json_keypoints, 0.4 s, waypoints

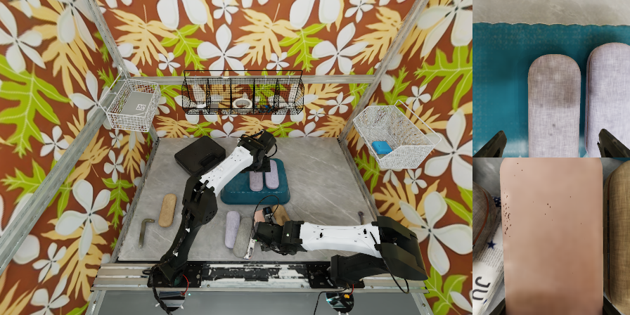R 136 -65 51, 38 10 -92, 26 -96 1, 67. L 405 -15 150, 37 -9 -93, -1 -100 9, 81. Camera -117 63 864, 64 1 -77, 0 -100 -1
{"right": {"points": [90.3, -76.3, 161.6, 124.8, -22.7, 51.0, 147.7, -106.8, 51.8]}, "left": {"points": [361.5, -4.3, 261.0, 404.8, -64.9, 154.2, 406.1, 35.5, 145.3]}}

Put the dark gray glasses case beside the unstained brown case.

{"right": {"points": [94.9, -79.9, 189.2, 131.1, -32.9, 79.0, 150.0, -101.6, 78.9]}, "left": {"points": [297.0, 8.0, 264.0, 338.1, -54.9, 157.5, 341.4, 46.4, 147.6]}}
